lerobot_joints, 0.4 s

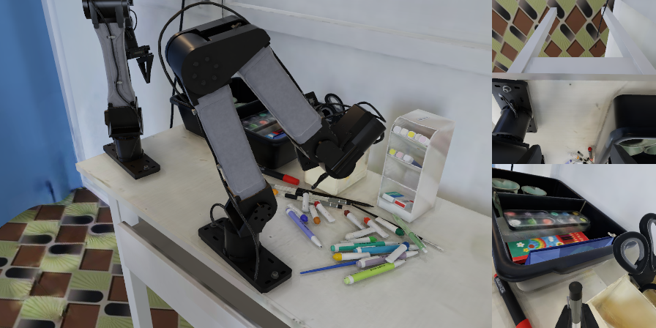R joints -17 70 19 8 -70 -60, 266 -141 124, 52 83 -23, 85 -45 29, 9. L joints 61 88 74 -91 11 -33, 120 392 148, 2 -31 -95, 99 10 -1, 58. Camera -363 -685 530, 55 67 -50, 77 -63 0
{"right_j1.pos": -17.2, "right_j2.pos": 70.3, "right_j3.pos": 19.3, "right_j4.pos": 7.8, "right_j5.pos": -69.8, "right_j6.pos": -59.5, "right_grip.pos": 9, "left_j1.pos": 60.8, "left_j2.pos": 87.5, "left_j3.pos": 73.9, "left_j4.pos": -91.0, "left_j5.pos": 10.6, "left_j6.pos": -33.3, "left_grip.pos": 63}

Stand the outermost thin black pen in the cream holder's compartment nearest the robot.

{"right_j1.pos": -16.4, "right_j2.pos": 75.0, "right_j3.pos": 16.9, "right_j4.pos": 15.3, "right_j5.pos": -71.6, "right_j6.pos": -62.2, "right_grip.pos": 2, "left_j1.pos": 60.8, "left_j2.pos": 87.5, "left_j3.pos": 73.9, "left_j4.pos": -91.0, "left_j5.pos": 10.6, "left_j6.pos": -33.3, "left_grip.pos": 64}
